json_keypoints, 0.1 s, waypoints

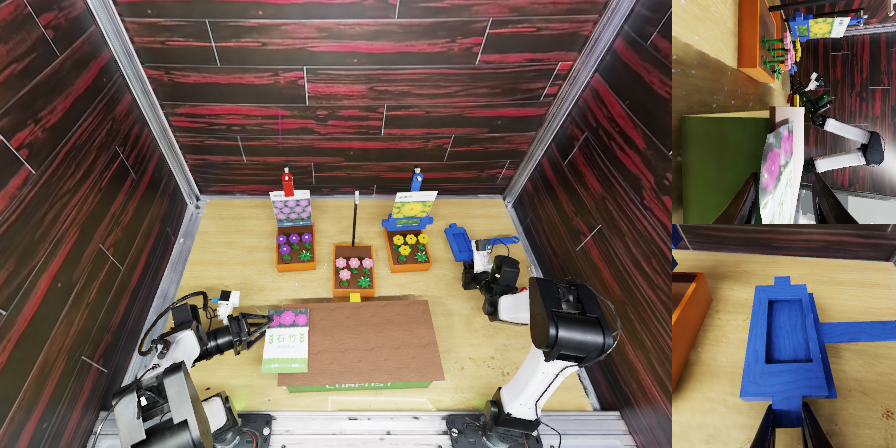R 431 -344 47, 86 6 -50, 9 -100 3, 20. L 209 222 130, 44 -88 -19, 0 -21 98, 41. Camera -116 53 914, 63 0 -78, 0 -100 0
{"right": {"points": [327.1, -351.9, 107.5, 428.7, -324.8, 46.4, 432.4, -364.1, 47.8]}, "left": {"points": [156.8, 327.1, 153.3, 209.2, 215.1, 160.0, 209.0, 227.9, 100.7]}}

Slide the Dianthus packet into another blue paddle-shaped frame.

{"right": {"points": [327.3, -350.8, 108.4, 429.4, -331.1, 46.9, 431.7, -358.6, 48.0]}, "left": {"points": [156.3, 326.3, 153.8, 208.5, 214.3, 159.3, 208.5, 227.5, 100.7]}}
